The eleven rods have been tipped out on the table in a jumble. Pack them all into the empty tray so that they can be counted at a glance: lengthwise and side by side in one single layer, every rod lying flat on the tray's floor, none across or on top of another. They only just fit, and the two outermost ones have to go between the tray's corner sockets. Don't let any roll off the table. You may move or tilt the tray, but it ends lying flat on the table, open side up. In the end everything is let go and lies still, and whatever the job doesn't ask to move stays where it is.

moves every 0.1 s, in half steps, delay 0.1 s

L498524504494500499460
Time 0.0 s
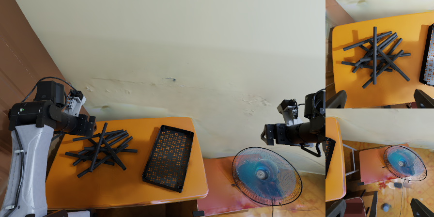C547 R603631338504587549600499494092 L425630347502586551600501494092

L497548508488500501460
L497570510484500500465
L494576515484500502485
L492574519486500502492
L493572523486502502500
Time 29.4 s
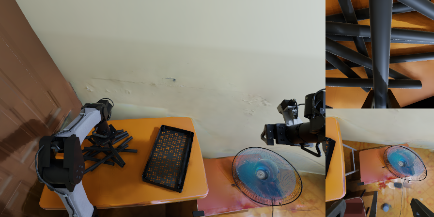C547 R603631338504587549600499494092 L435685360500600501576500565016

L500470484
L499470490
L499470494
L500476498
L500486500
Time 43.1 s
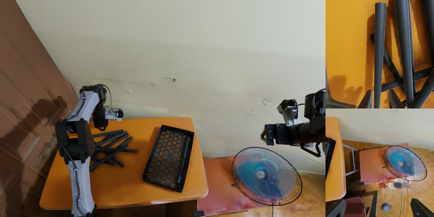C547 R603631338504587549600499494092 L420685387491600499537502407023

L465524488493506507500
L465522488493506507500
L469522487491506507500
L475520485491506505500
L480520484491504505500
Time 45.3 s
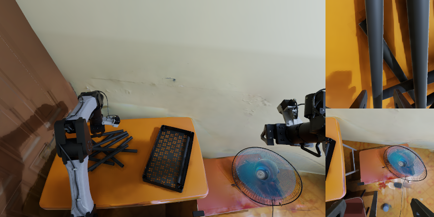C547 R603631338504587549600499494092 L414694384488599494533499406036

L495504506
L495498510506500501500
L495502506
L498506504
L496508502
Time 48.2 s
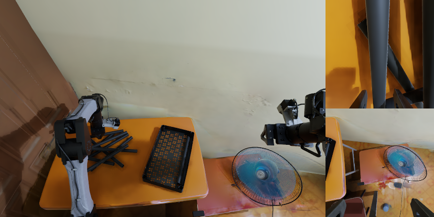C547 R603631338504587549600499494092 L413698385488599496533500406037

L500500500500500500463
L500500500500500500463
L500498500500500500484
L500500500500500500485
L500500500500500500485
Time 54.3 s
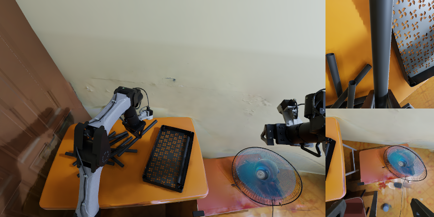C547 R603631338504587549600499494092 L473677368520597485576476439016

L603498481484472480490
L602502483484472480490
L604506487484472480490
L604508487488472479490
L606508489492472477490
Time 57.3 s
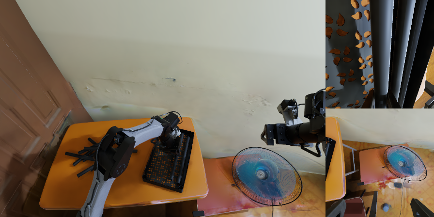C547 R603631338504587549600499494092 L520701357544589489586455476016

L536512486497502492490
L531508491497502492490
L527508493497502490490
L527508493497502490490
L527506493497502490490
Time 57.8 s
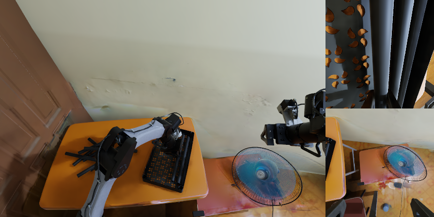C547 R603631338504587549600499494092 L521701356544589488586455475016

L525506493497502492490
L519504492497502494490
L511502493
L504498498
hold
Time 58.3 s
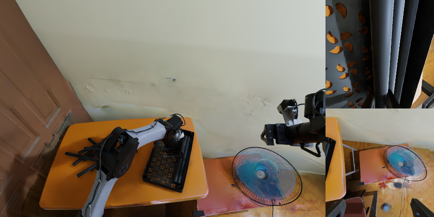C547 R603631338504587549600499494092 L524702355547587486584451475016

hold
hold
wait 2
L496500500500498502514
L496500500500498502507
L498500500500500502505
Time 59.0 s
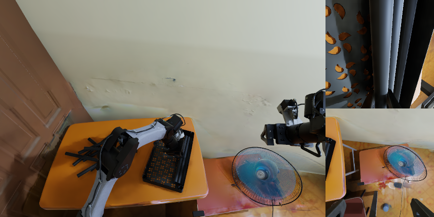C547 R603631338504587549600499494092 L524703355547587486584451475021

hold
hold
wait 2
L498474502
L496448502
L486412502502502502500
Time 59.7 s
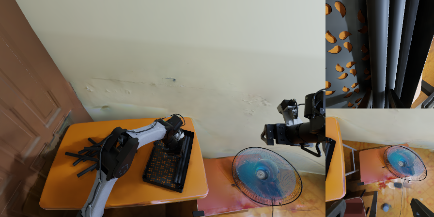C547 R603631338504587549600499494092 L524702355547587486584451476023

L476382501506506505500
L456386499507510507500
L437398491509516511500
L414422491509516513500
L404442494510516515500
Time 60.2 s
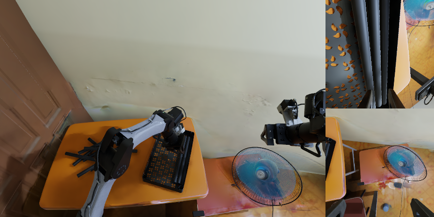C547 R603631338504587549600499494092 L522690354544588484584453472023

L402454495510518515500
L400462491510520515500
L399470485510520517500
L397476481510520517500
L397474483510520517500
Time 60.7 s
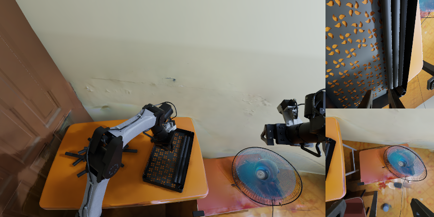C547 R603631338504587549600499494092 L507685355537591483584460464023

L399472485510520515500
L401472485512520515500
L399474483510520517500
L399476481510522517500
L399476483510522517500
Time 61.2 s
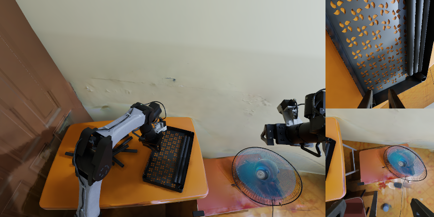C547 R603631338504587549600499494092 L493684354529594485583467455023

L397478481510522517500
L399476481510522517500
L400476479510522517500
L400476479508522517500
L400478477508520517500
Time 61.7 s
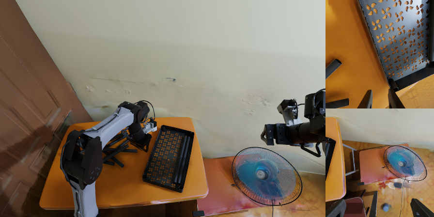C547 R603631338504587549600499494092 L478682353522597488580475446023

L400480477508522517500
L400482473508522517500
L402484475508522517500
L402488475508522517500
L404490478510522517500
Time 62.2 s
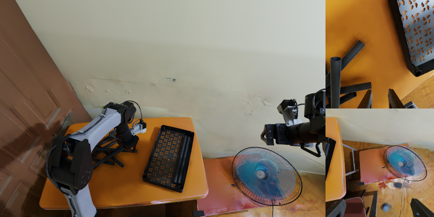C547 R603631338504587549600499494092 L462682352515598491576483438023

L406494478510522517500
L407496482512522515500
L411500490514524516500
L412504495517524514500
L438500499515520512500
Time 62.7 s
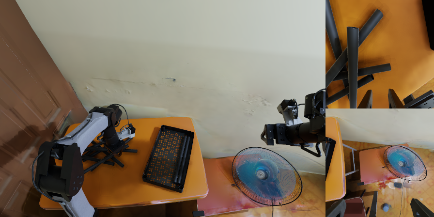C547 R603631338504587549600499494092 L447683348508599492571489431023

L442498500515518512500
L445498502515518512500
L442500500515516512500
L452494499513512509500
L460492502511510509500
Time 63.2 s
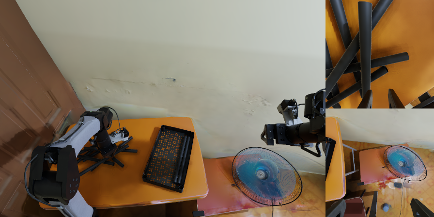C547 R603631338504587549600499494092 L438686348504600496566494425023

L464492500511510509500
L462494498509508509500
L462494496509506509500
L464492498509506507500
L464492496509506507500
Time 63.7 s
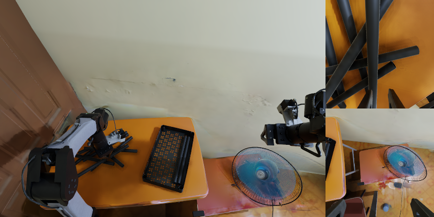C547 R603631338504587549600499494092 L434687348503600498564496423023

L464492496507506507500
L472490497507506507500
L478488498507506507500
L482488496507504509500
L483488494505504507500
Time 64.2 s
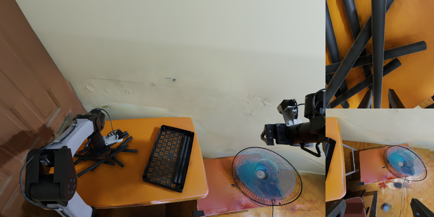C547 R603631338504587549600499494092 L431688348503600499563497422023

L483488494505502507500
L485488494505502507500
L486490497505502507500
L490494497
L494500499
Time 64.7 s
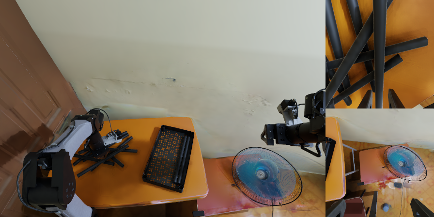C547 R603631338504587549600499494092 L430686348501600502562501421023

L496502500
hold
hold
hold
hold
L502516500498500500515
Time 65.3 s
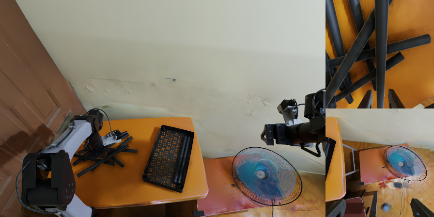C547 R603631338504587549600499494092 L429686348499600502562502421023

L502530500498502498515
L502532500498502498508
L502532504
L503530508
L503530506
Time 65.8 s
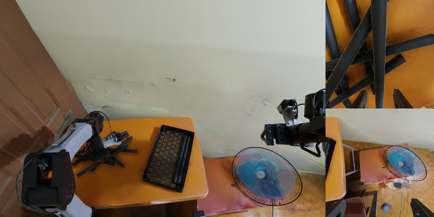C547 R603631338504587549600499494092 L429690347499600502561502421037

L504526504
L504528502
L504530502
L504534500494500499500
L504534500494500499500
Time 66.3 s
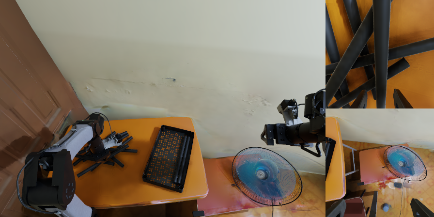C547 R603631338504587549600499494092 L429692348499600504561503421037

L504528502
L504522500
L504518500
L504516498
L504516498494500499500
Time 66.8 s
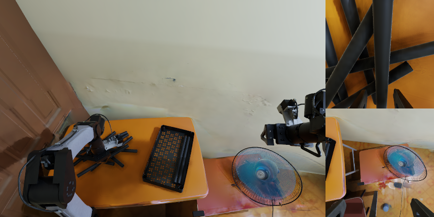C547 R603631338504587549600499494092 L429694348499600504561504421037

L504516498494500499500
L504512498
L504506498
hold
hold
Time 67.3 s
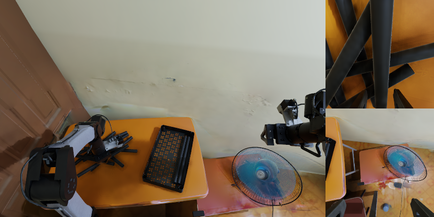C547 R603631338504587549600499494092 L429696348499600502561502421037

hold
L500500500500500498463
L500500500500500498463
L500500500500500498485
L502500500500500498485
L502500500500500498485
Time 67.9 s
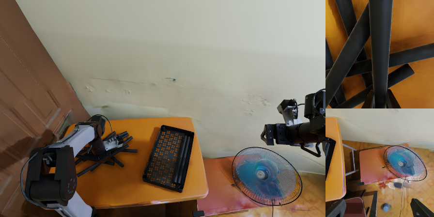C547 R603631338504587549600499494092 L429696348499600502561502421016

L504474500
L504446500
L502410500
L502380498
L503402490
L503434476
L503462468492500499490
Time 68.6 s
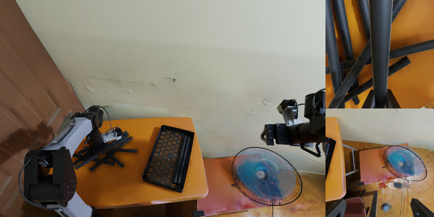C547 R603631338504587549600499494092 L429685351499600504561504421016

L503472474
L502470484
L501470490
L503474494
L502480496
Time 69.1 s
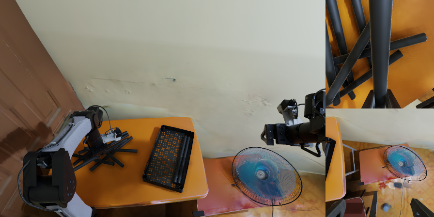C547 R603631338504587549600499494092 L429682348500600500561500421016

L502490496
hold
hold
hold
hold
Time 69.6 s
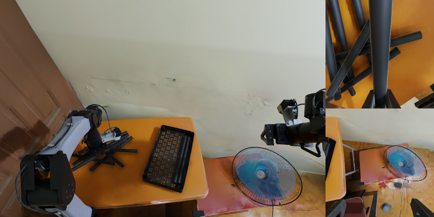C547 R603631338504587549600499494092 L429680348499600500561501421016

L524498505500496498490
L546494507496494496490
L565492509493488493490
L576496508489484491490
L576508502483478488490
L577516498479476488490
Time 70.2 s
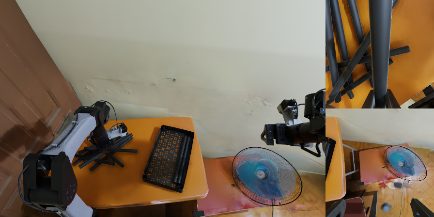C547 R603631338504587549600499494092 L438676350502600502563500423016

L577516498477474487490
L578512500479474488490
L578514500479474488490
L579514498479474488490
L579516498479476488490
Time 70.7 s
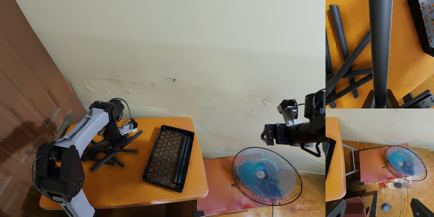C547 R603631338504587549600499494092 L453676351510599496571490431016

L579518498479476488490
L579518498479476488490
L581520499479476486490
L580520501479476486490
L582522501479476486490
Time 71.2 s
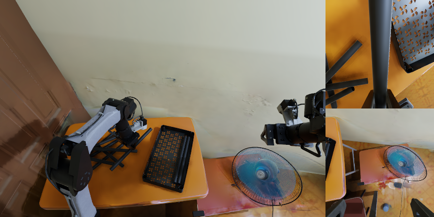C547 R603631338504587549600499494092 L467676352519598491578480440016

L582522505481476486490
L584524505481476486490
L586524509483476486490
L587526513486476484490
L589526516488478483490
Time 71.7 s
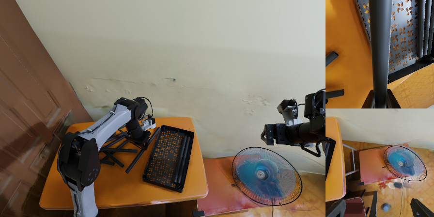C547 R603631338504587549600499494092 L481676352527595485582469453016

L592528520490478481490
L594528524492478481490
L596528526494478481490
L598528527494476481490
L598528527494476479490
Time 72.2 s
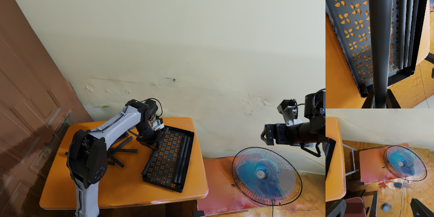C547 R603631338504587549600499494092 L494677352536592483585460465016

L597528529496480479490
L597530529498482482490
L595538530500488486490
L594548528499492490490
L582564527501496492490
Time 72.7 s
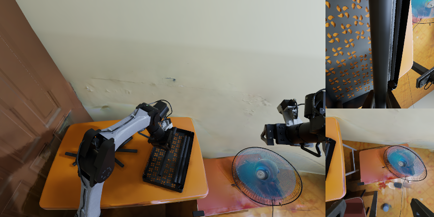C547 R603631338504587549600499494092 L509680353544589485585453475015

L568576523501496492490
L548580521503496494490
L534582520503498494490
L523584513
L519586510
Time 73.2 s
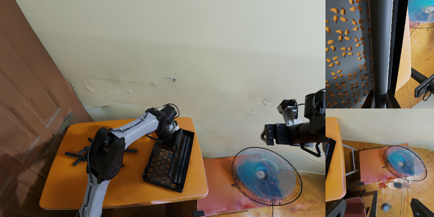C547 R603631338504587549600499494092 L516687355546588486584452476015

L517580508
L517572508
L515566506
L516558504
L516558502
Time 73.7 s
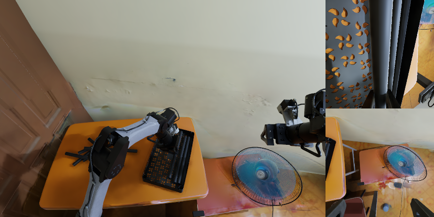C547 R603631338504587549600499494092 L517694356546588487584452476015

L516560502
L514560500
L519558496
L523554494
L523550496
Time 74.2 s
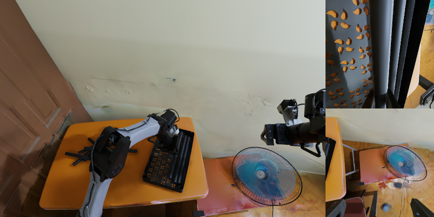C547 R603631338504587549600499494092 L518696356547587487584452476015

L518548498
L514546502
L512544501
L512544501
L510538499
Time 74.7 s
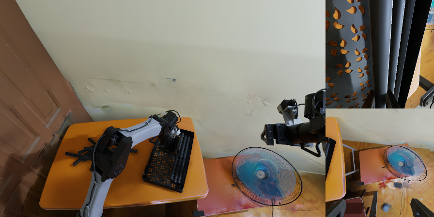C547 R603631338504587549600499494092 L519698356547587487584452476015

L508524499
L506506503
L504498504
hold
hold
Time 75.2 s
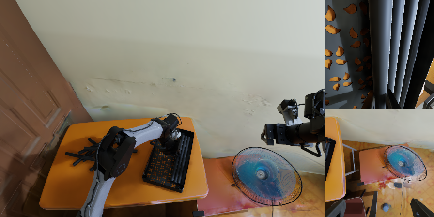C547 R603631338504587549600499494092 L520702356547587486584451476015

hold
hold
L498498498498500500514
L498498498498500500508
L498500498498498500505
hold
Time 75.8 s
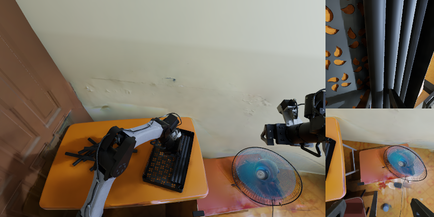C547 R603631338504587549600499494092 L520702356547587486584451476024

hold
hold
L500496502
L498472502
L496448502
L486412502502508504500
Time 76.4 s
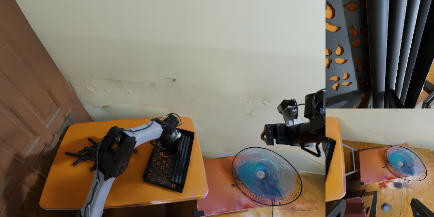C547 R603631338504587549600499494092 L520702355547587485584451477022

L479378504501516506500
L461378504503526510500
L436406495500534516500
L407450486495536524500
L395480483495540528500
